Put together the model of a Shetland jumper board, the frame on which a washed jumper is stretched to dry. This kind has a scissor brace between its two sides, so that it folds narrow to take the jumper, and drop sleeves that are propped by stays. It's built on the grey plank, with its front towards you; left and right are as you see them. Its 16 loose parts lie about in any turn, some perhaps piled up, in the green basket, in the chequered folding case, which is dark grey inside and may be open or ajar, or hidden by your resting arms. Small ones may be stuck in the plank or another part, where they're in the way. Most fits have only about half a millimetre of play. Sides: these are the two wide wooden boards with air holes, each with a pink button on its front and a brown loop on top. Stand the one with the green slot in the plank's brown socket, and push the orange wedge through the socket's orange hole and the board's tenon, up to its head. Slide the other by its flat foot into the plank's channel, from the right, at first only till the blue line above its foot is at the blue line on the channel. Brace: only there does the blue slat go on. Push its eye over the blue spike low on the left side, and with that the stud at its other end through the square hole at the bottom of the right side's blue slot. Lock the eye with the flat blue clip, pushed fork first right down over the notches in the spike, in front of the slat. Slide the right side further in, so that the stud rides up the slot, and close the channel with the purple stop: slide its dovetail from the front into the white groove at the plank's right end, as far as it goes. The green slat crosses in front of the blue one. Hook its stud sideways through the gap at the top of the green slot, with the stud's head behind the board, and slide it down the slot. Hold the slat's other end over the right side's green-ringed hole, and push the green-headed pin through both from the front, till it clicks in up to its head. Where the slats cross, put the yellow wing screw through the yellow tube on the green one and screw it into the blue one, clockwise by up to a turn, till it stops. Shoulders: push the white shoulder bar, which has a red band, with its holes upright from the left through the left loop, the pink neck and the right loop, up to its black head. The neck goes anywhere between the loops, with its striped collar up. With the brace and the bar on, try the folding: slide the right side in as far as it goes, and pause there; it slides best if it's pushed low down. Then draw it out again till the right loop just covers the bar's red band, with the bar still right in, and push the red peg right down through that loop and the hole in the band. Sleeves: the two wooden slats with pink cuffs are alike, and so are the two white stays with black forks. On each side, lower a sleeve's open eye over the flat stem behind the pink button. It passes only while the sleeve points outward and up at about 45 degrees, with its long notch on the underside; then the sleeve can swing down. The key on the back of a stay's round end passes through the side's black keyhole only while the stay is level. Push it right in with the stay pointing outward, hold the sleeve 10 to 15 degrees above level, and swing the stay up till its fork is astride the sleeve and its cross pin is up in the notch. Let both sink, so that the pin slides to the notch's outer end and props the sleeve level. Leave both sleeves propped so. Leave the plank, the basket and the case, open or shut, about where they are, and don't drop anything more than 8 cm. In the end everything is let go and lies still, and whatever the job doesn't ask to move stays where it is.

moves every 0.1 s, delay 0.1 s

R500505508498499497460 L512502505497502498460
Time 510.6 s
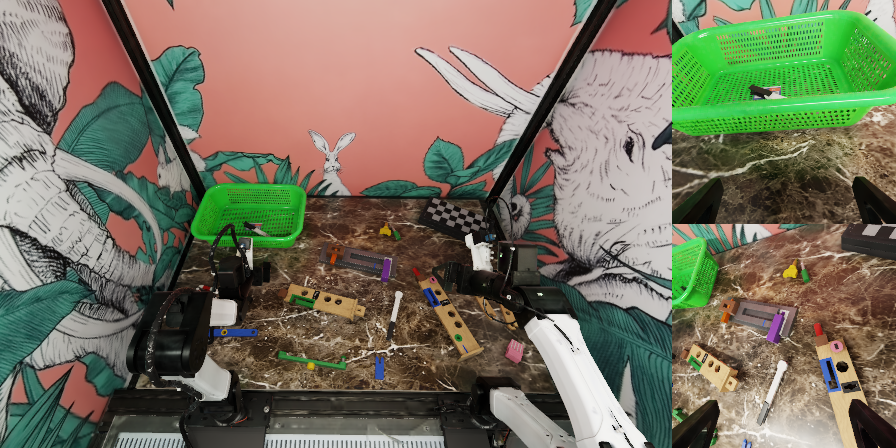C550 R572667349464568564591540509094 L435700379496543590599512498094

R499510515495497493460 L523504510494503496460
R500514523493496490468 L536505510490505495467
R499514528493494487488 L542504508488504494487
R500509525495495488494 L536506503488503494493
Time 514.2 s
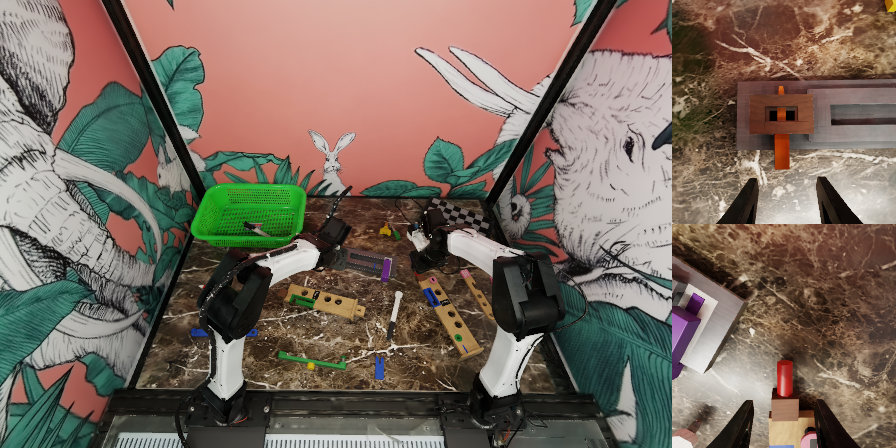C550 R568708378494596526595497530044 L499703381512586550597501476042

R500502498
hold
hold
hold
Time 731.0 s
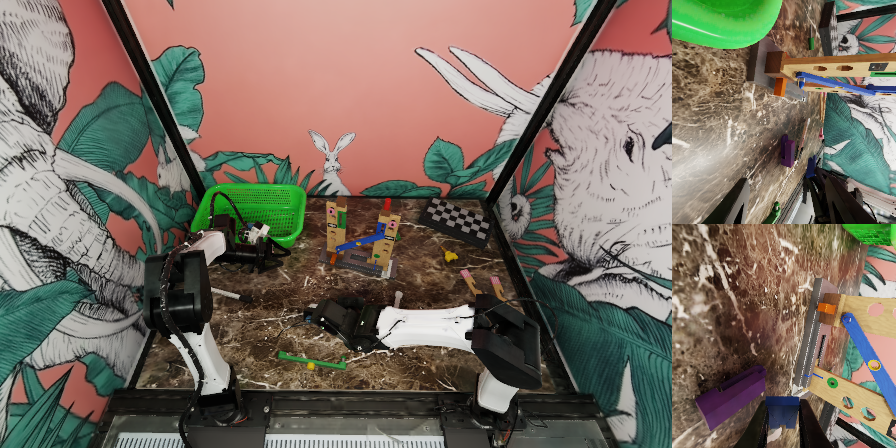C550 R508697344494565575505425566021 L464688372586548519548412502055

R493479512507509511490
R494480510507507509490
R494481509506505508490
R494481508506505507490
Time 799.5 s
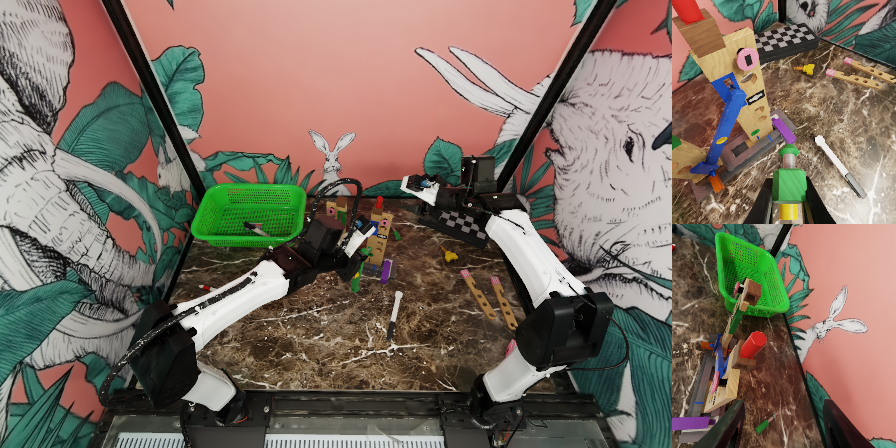C550 R543639390427542553529449581056 L517663358564558550562498422019

L495497526491478483490
L494498526491478482490
L493502525491478482490
L493505524491479482490
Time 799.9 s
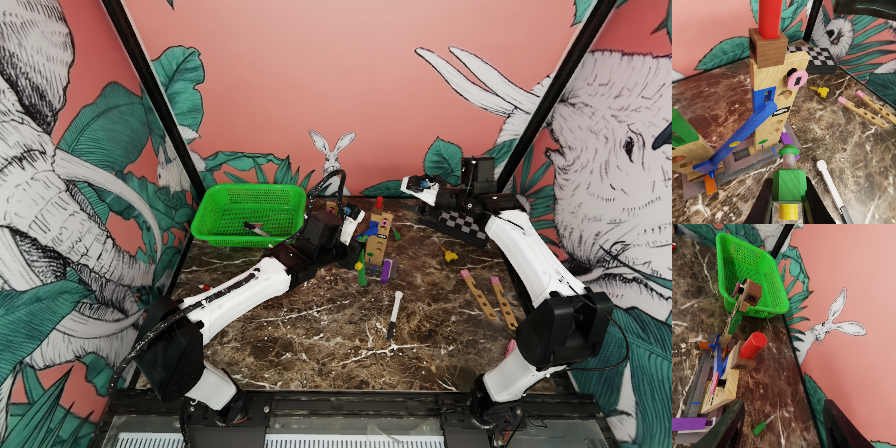C550 R543639391426541553529447580056 L517661366562552559575481437019

L492507522491480482490
L492509520491482483490
L493508518492483484490
R500502501 L494508516494486486490
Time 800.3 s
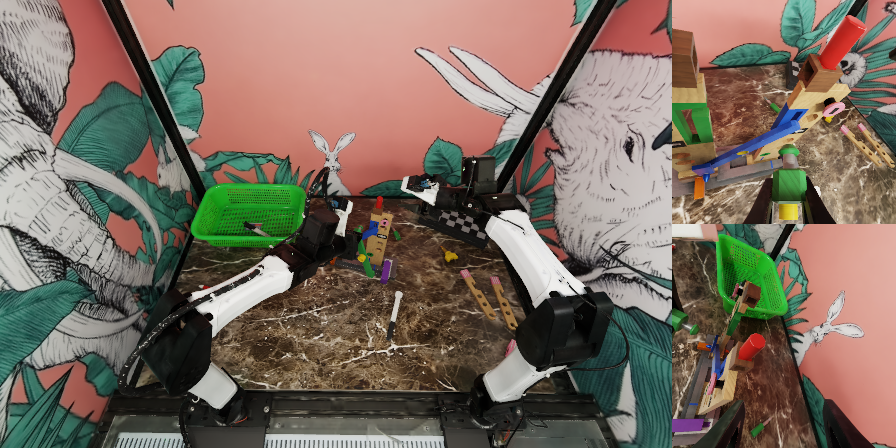C550 R543639391426540553528447580056 L515661373559547566581464454019

R500502501 L495507514495487488490
R500502501 L494508512495490490490
R500502500 L495508510496491491490
R500502501 L495508509496492492490
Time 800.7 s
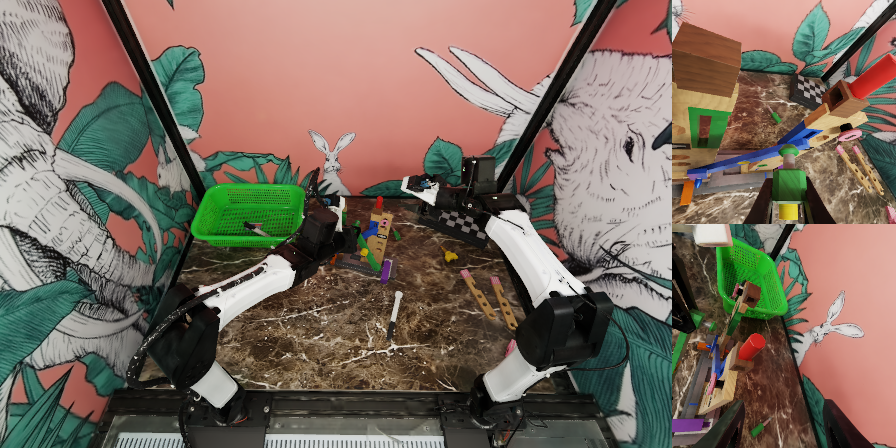C550 R543639391426540553528447580056 L515661378556543571580451466019

R500502501 L496508509496493493490
L496510509496493494490
L496509510496493494490
L497507512497494494490
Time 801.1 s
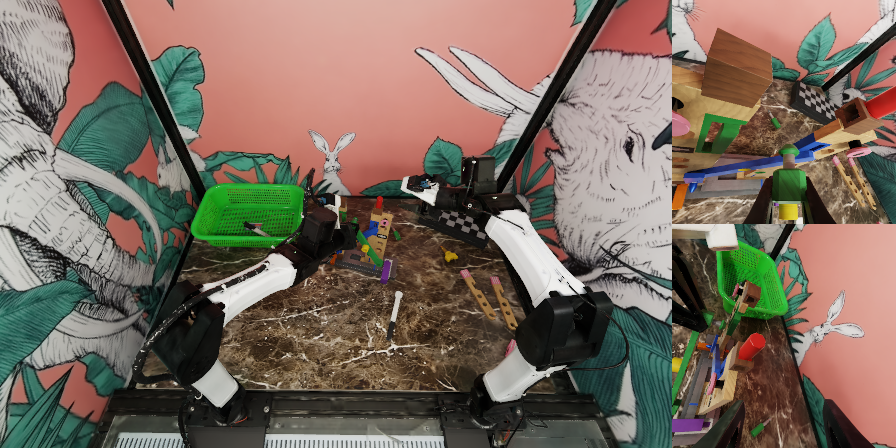C550 R543639391426540553528447580056 L514662380555542572579446471019

L498505513498494494490
L498503512499495495490
L500499511500496496490
L501495511500497496490
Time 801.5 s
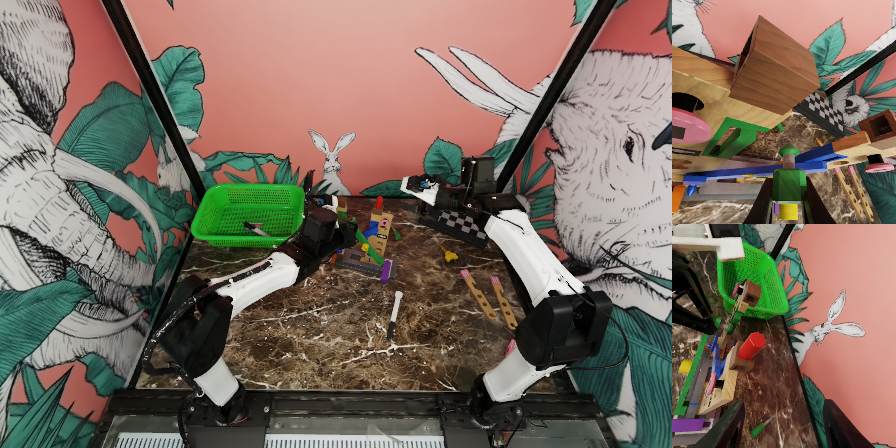C550 R543639391426541553528447580056 L514665383553542573578442477019

L501494512501497497490
L501495512501498497490
L501498509
L501499505
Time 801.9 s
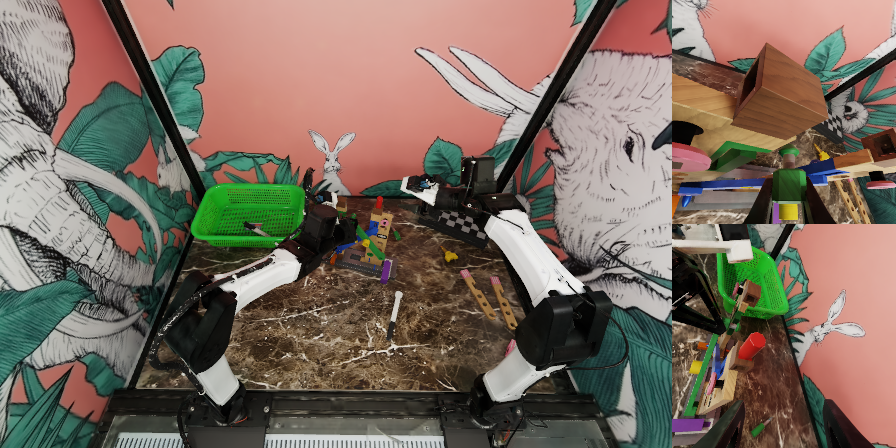C550 R543639391426541553528447580056 L514664387553541574577440479019

L501498503
L501496502
L501496502
L501497502
L501497502
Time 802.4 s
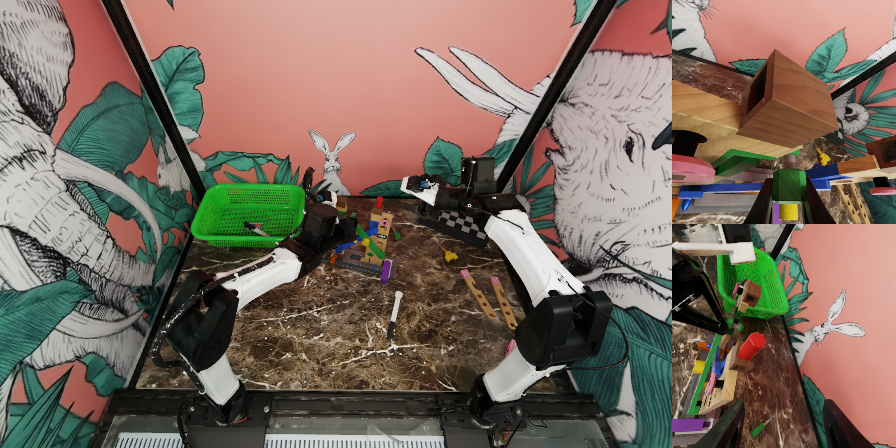C550 R543639391426541553528447580056 L514664387553541575577440479019

hold
hold
hold
hold
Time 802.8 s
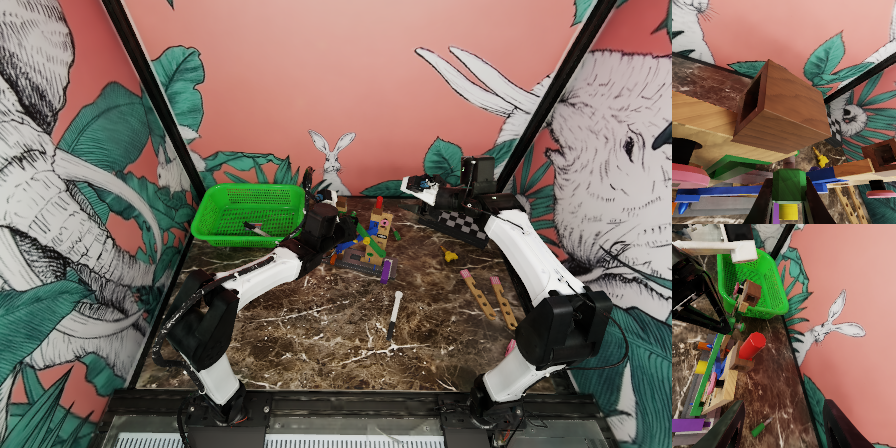C550 R543639391426541553528447580056 L514663388553540575576439479019

hold
L499501500
L497501500
L496501500
L495502500499500501490
L495502500
L495502499
L494502499
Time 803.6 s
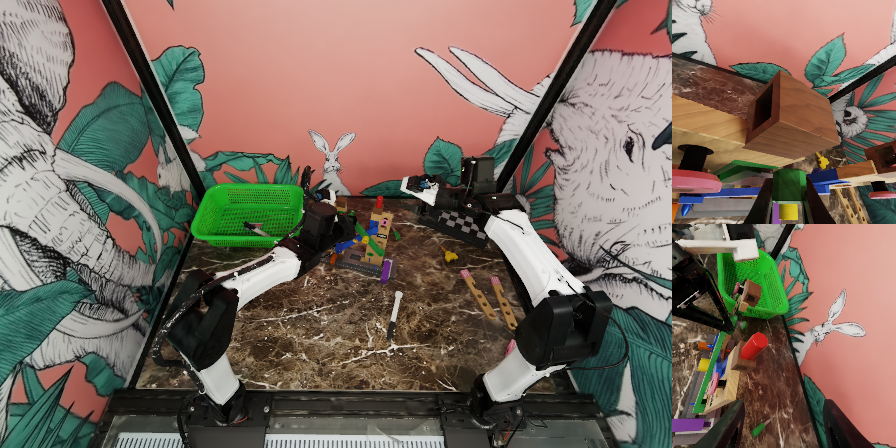C550 R543639391426541553528447580056 L513663389552540575576439479019

L494502499
L495502498
L496502498
L497502497
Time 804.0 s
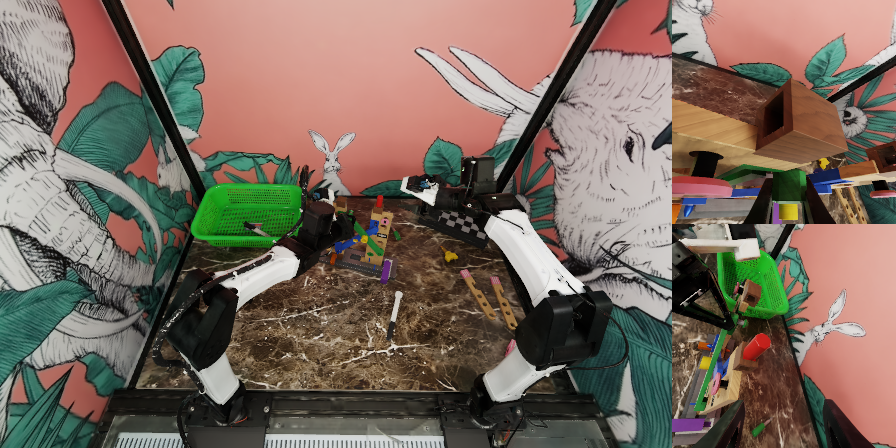C550 R543639391426541553528447580056 L513663389553540575576438479019

L497502497
L497502497
L496502497
L497502497
L498501497
L499500497
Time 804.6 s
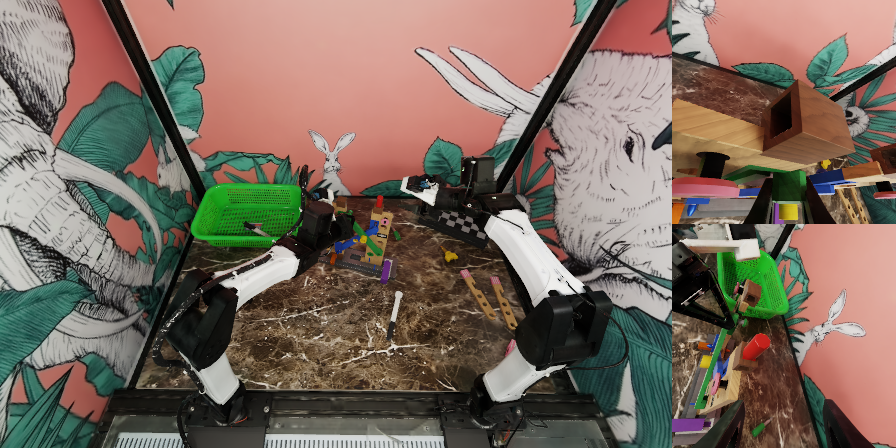C550 R543639391426541553528447580056 L512664389552540575577439479019

L499500497
L499499497
L499498498
L500498499
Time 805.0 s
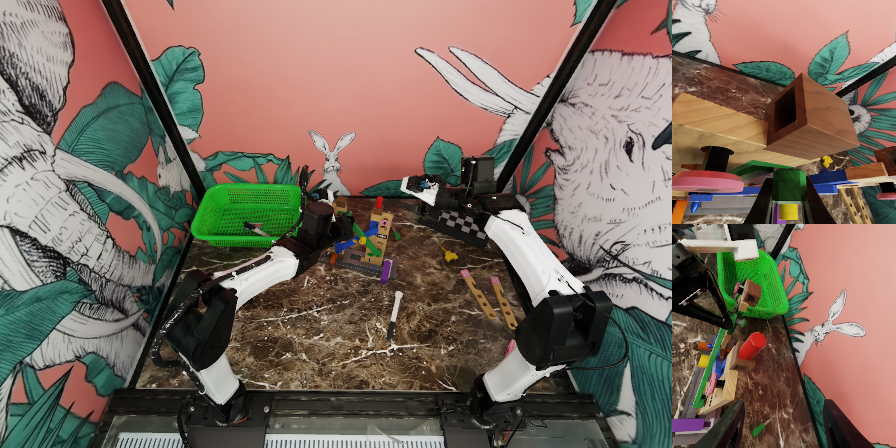C550 R543639391426541553528447580056 L512664389552541575577440479019

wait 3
L499500500
L498500500
L497500500
L497500500
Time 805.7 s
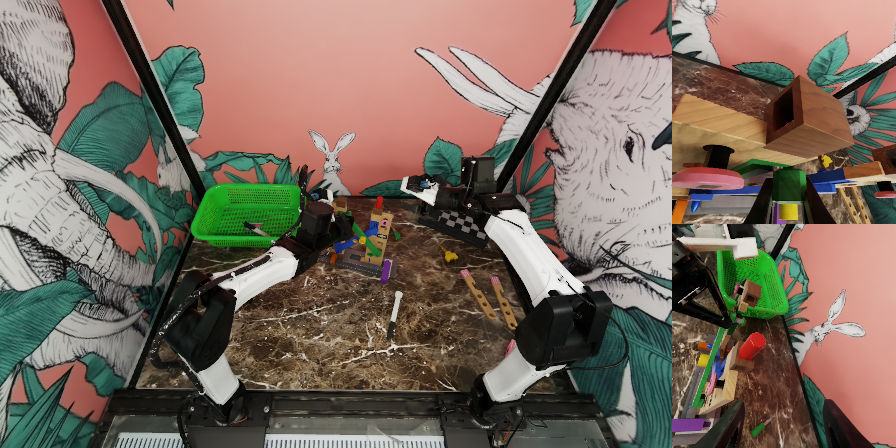C550 R543639391426541553528447580056 L511664389552541575577440480019

L498500500
L498501500
L496501501
L494500501
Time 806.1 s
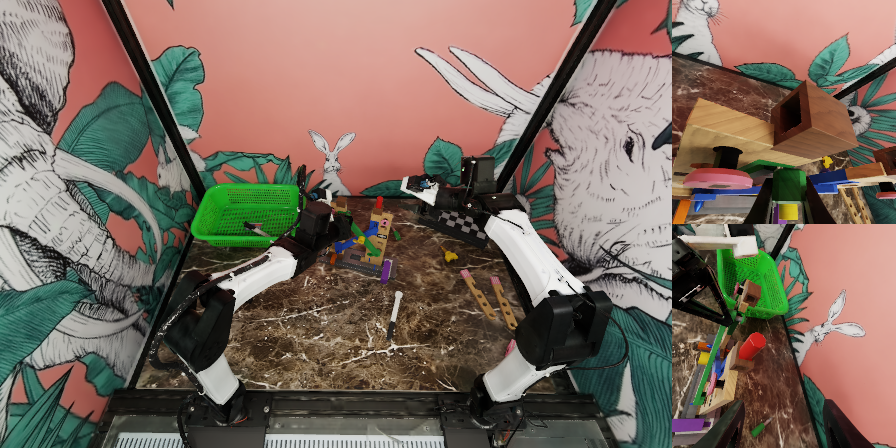C550 R543639391426541553528447580056 L510664389552541575577440480019

L493499502
L493499501
L493500501
L492501501
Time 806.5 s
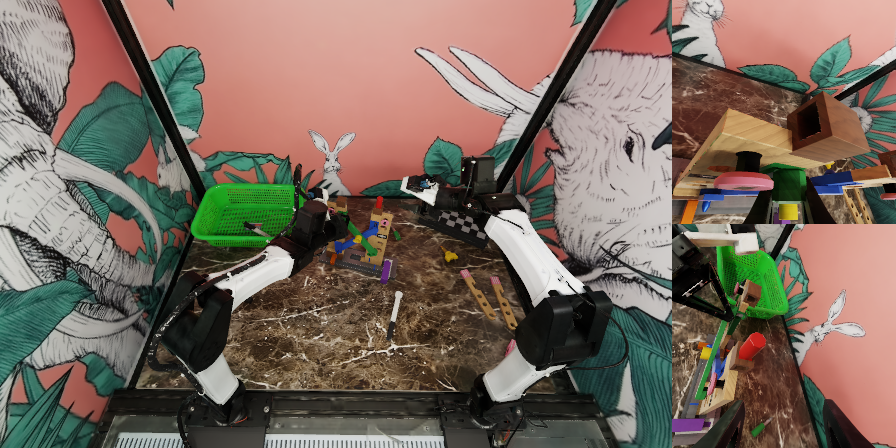C550 R543639391426541553528447580056 L508664390552541575577440480019

L494500501
L496500501
hold
L499501500
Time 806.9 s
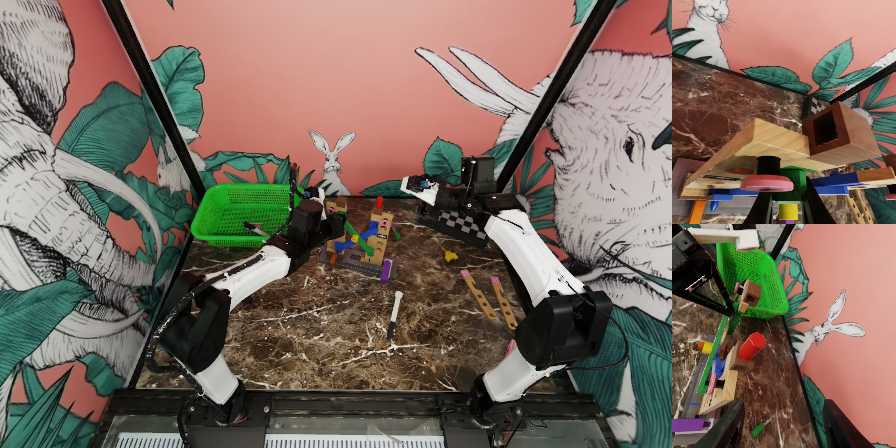C550 R543639391426541553528447580056 L506664390552541575577440480019

hold
hold
hold
hold
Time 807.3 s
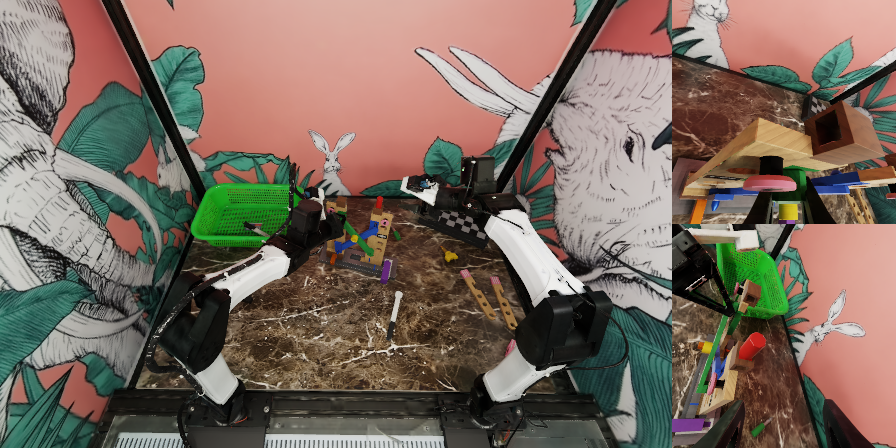C550 R543639391426541553528447580056 L506664390552541575577440480019

L500501500
L501502500
L501502500
L501501501
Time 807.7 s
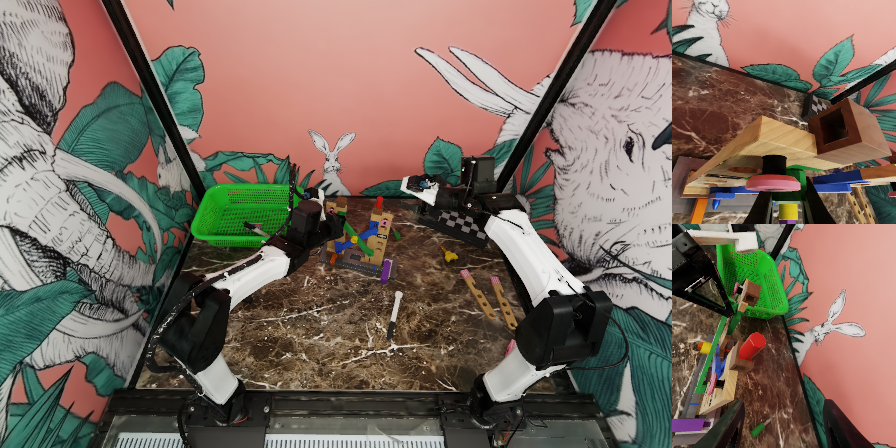C550 R543639391426541553528447580056 L505665390552542574577440480019

L501501501
L501501502
L501504502
L502507502
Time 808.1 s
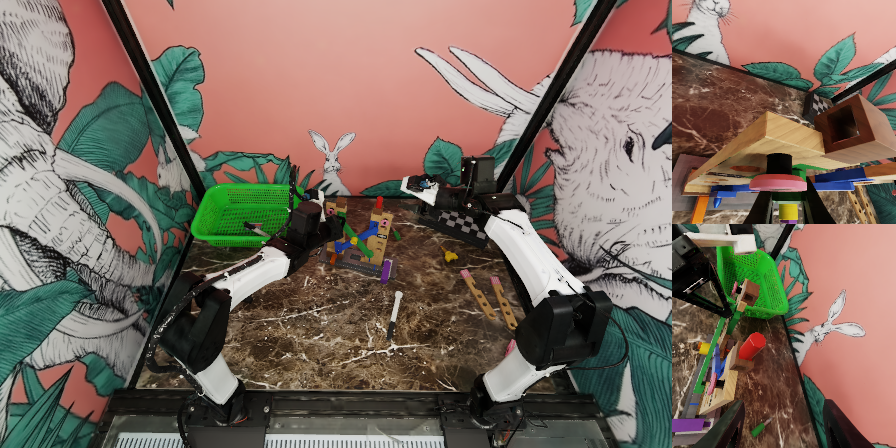C550 R543639391426541553528447580056 L505666390552542574577440480019

L502510502
L503511502
L503510502
L504511503
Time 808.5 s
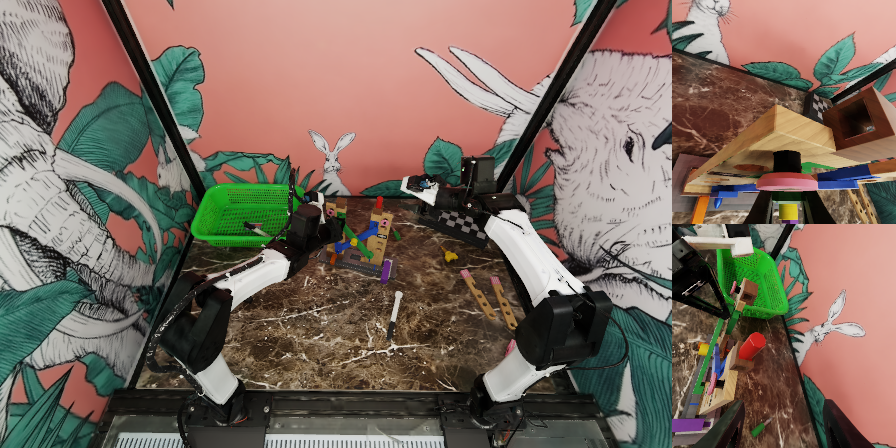C550 R543639391426541553528447580056 L505667389553541575577439479019

L504514503
L504515502
L504516502
L504517503499500500490
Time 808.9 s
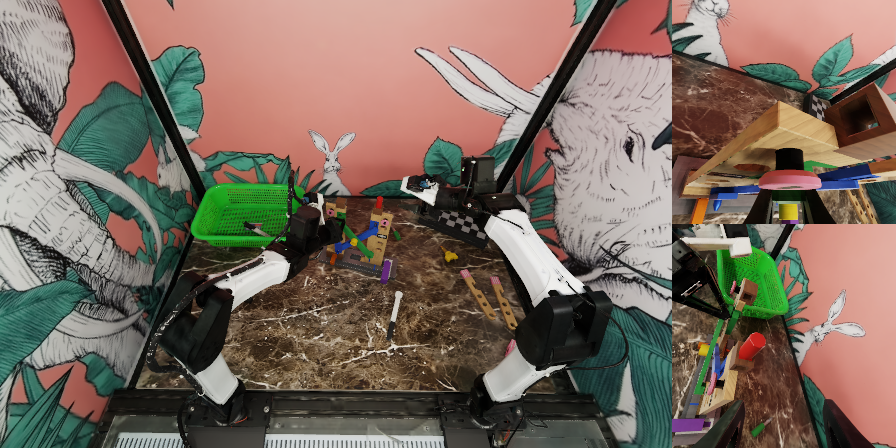C550 R543639391426541553528447580056 L505667389553539575576439478019

L504518503
L504519503
L504518503
L504516503
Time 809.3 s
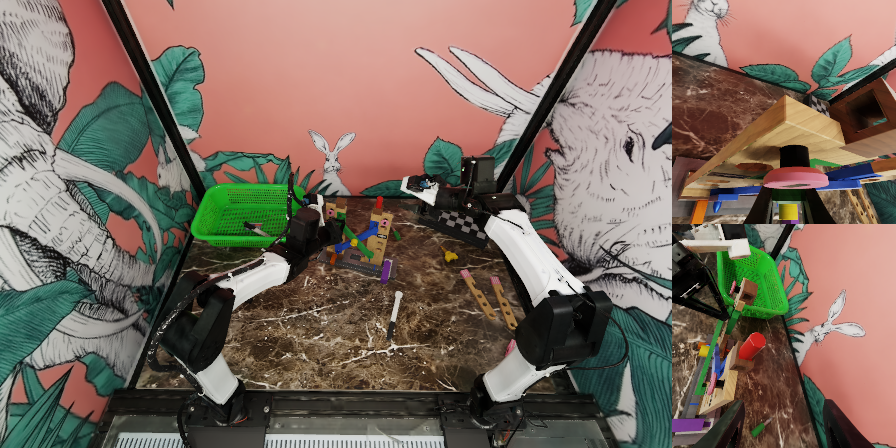C550 R543639391426541553528447580056 L505668389553538576576439478019

L504514503
L504514503
L504512502
L503506501
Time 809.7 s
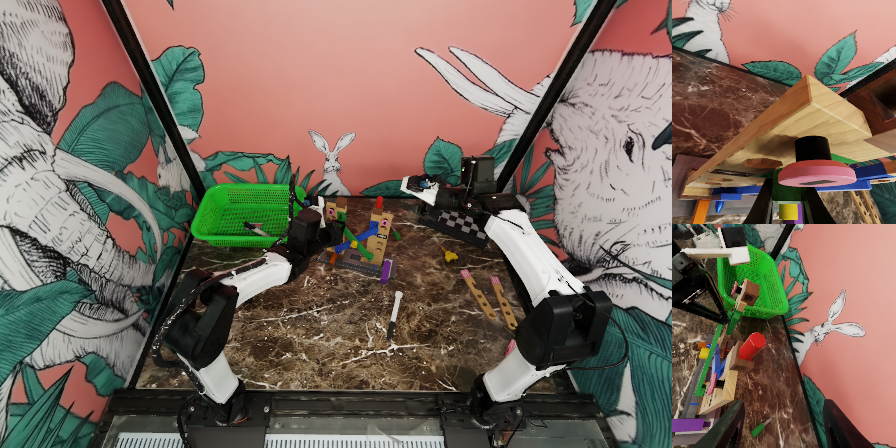C550 R543639391426541553528447580056 L506671390553540575576439479019

hold
hold
hold
hold
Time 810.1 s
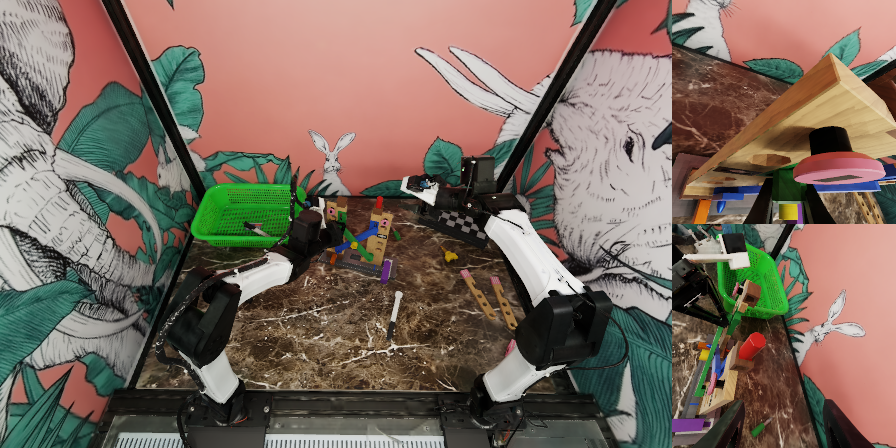C550 R543639391426541553528447580056 L506672390553540575577439479019

hold
hold
R502508508497503501488
R503516516495507502488
R508522527492511503493
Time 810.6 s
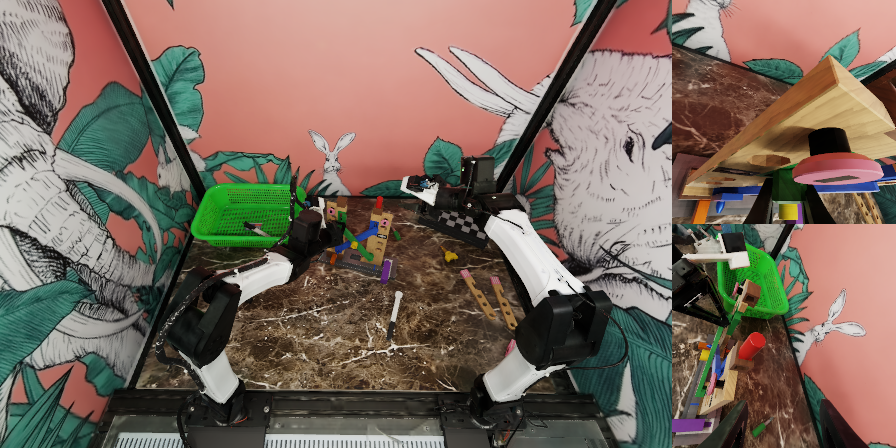C550 R543640392426541553529448580048 L506672390553540575576439479019

R512525534490514503500
R517525539488517504500
R520520541488519505500
R516510529492515505500
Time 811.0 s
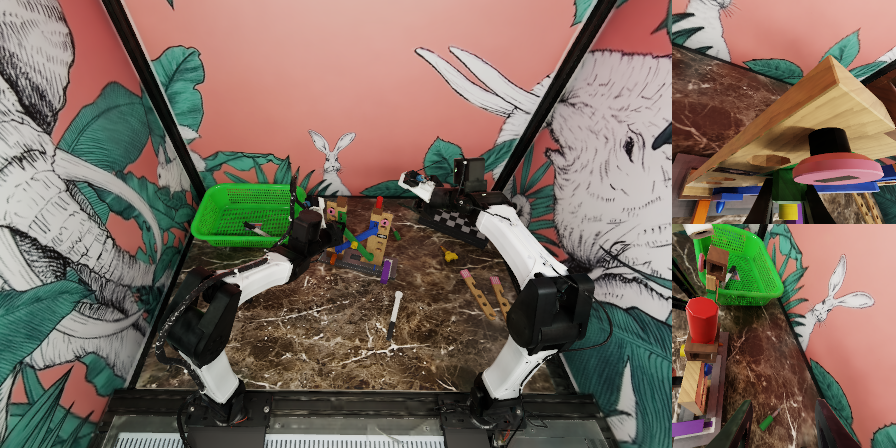C550 R547649401432546557541459582045 L506672390553540575576439479019

R514512525492515506500
R513516525491516507500
R508528524491518509500
R504538521492518510500
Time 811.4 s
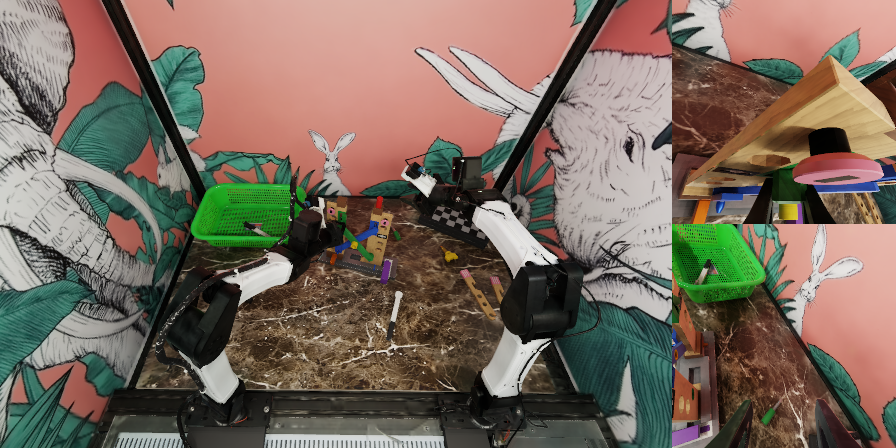C550 R551655410440549563557472577045 L506672390553540575576439479019

R501536514494515508500
R500539510495515508500
R497539508498514508500
R494544504498514508500
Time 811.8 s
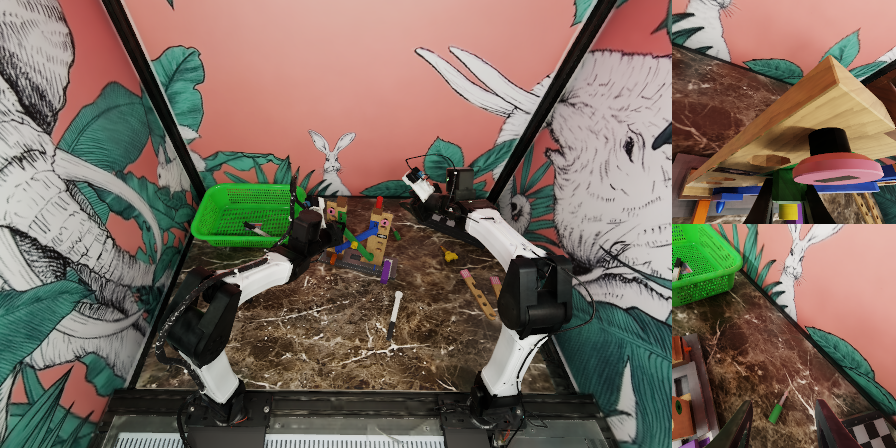C550 R553668412447550568571483568045 L506672390553540575576439479019

R496544503499514508500
R499541504501515507500
R502541504501515507500
R504541503501516507500
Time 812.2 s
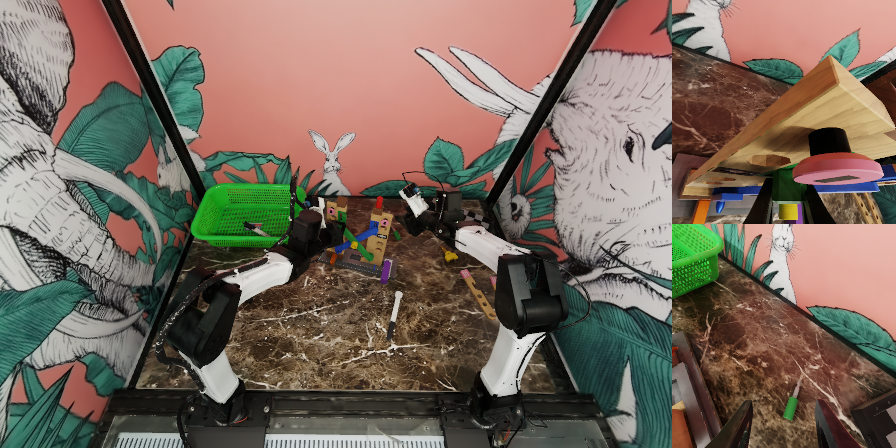C550 R553682411452551572580490560045 L506672390553540575576439479019

R506540502502516506500
R507538501502515506500
R508536500503515505500
R508532500503514505500
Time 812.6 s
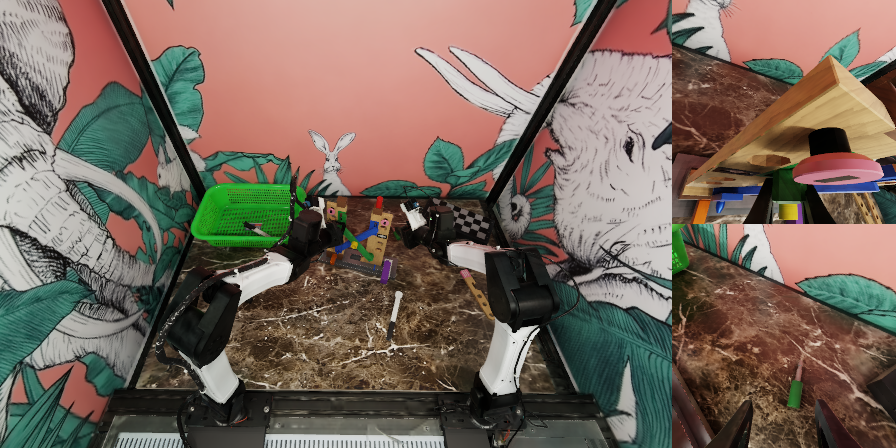C550 R556696410461551577588496547045 L506672390553540575576439479019

R507528500503513504500
R505522501503511504500
R503517502504509503500
R502515501503507502500
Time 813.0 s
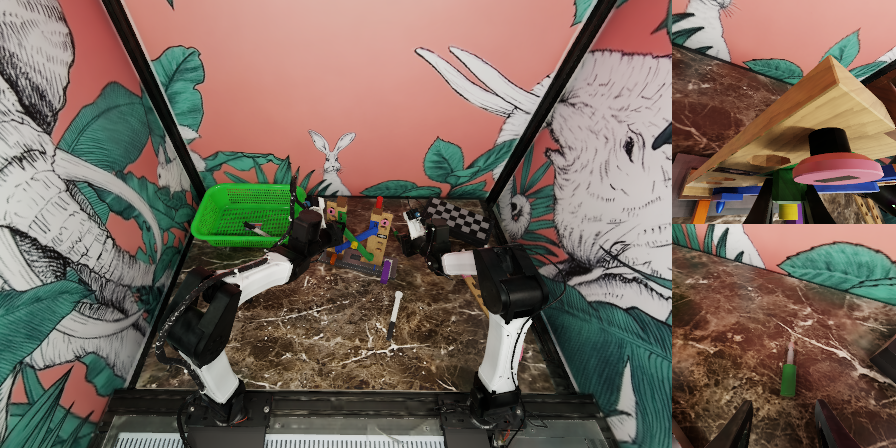C550 R559706410469551581593500536045 L506672390553540575576439479019

R501513499503505502500
R500511498502504501500
R499510498502503501500
R497511500
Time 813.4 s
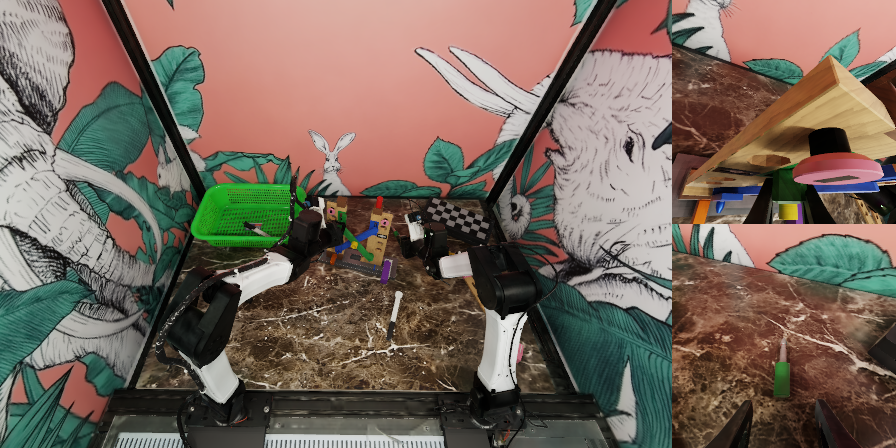C550 R560709412472549583595501531045 L506672390553540575576439479019

R496512500501502500500
R496512501
R496507501
R496502502
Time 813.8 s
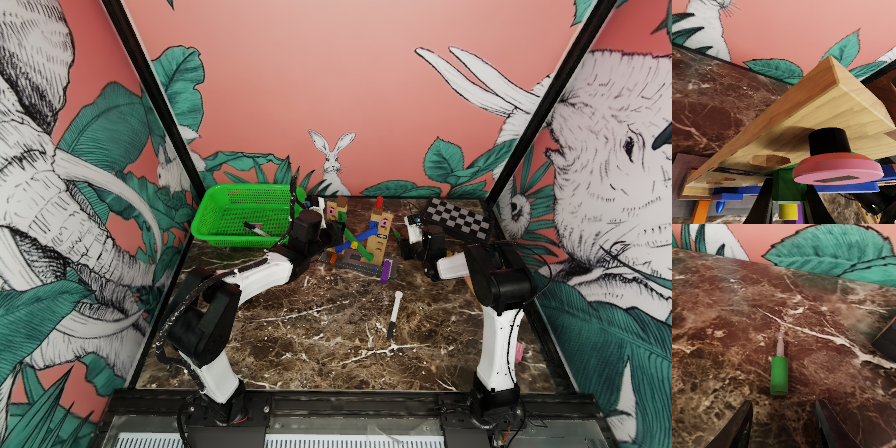C550 R560713412474550583596502529045 L506672390553540575576439479019

R495498502503500500500
R495497502503500500500
R495497502503500500500
R495498501
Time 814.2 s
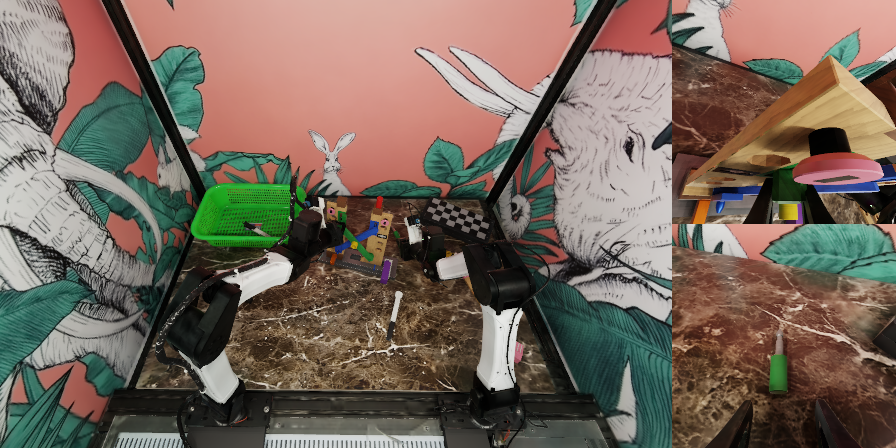C550 R560713412474550583596502528045 L506672390553540575576439479019

R496498501
R498499500
hold
hold
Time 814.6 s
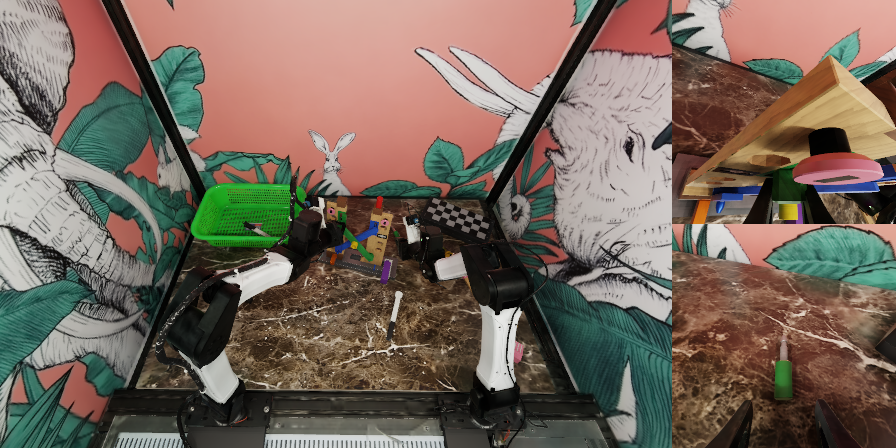C550 R559713412474548584596502529045 L506672390553540575576439479019

R501502499
R500503498
R500503498
R500503498
R500503498
R500503498
R500502499
R498506505
R496509511
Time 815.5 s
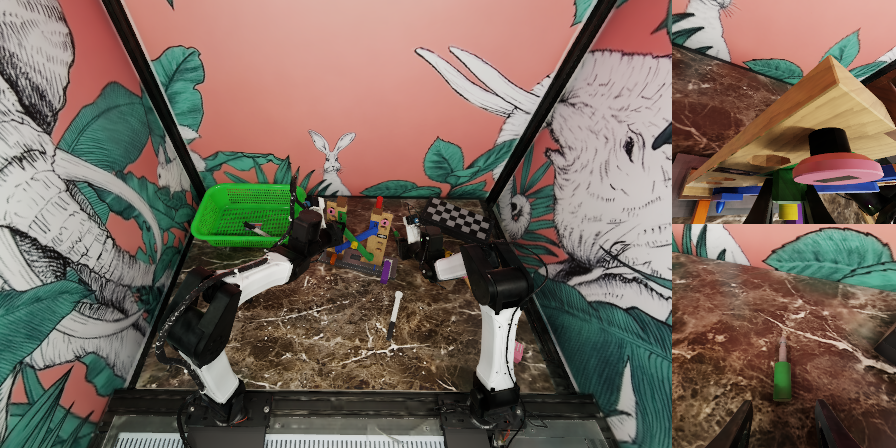C550 R559713413474547584596502528045 L506672390553540575576439479019

R494510515
R494504518
R494499516
R496497514
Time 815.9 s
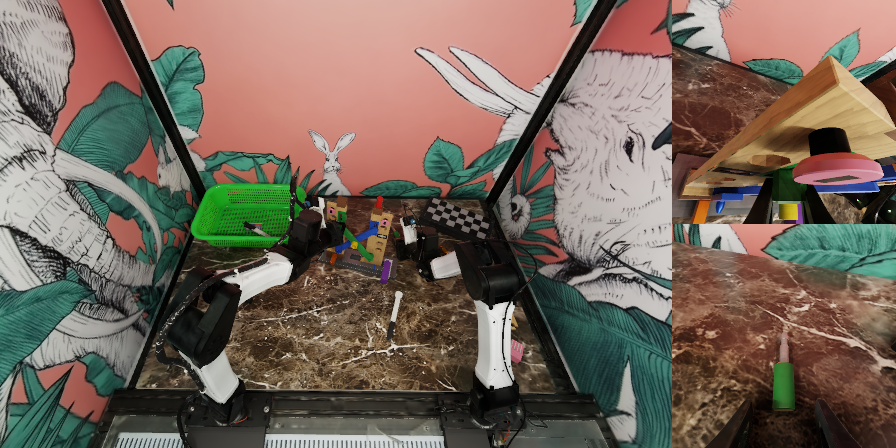C550 R558718415474549583596502529045 L506672390553540575576439479019

R497499512
R497499510
R497500510
R497500510
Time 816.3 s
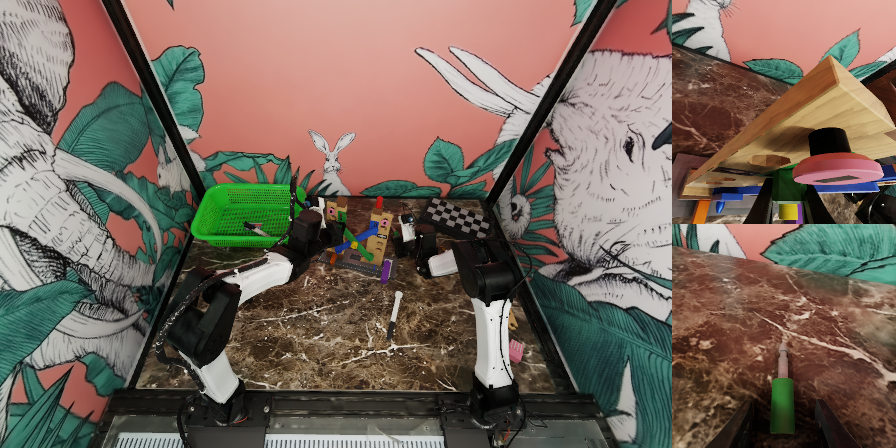C550 R557718418474548584596501529045 L506672390553540575576439479019

R497500509
R498500506
R499500504
R499500503
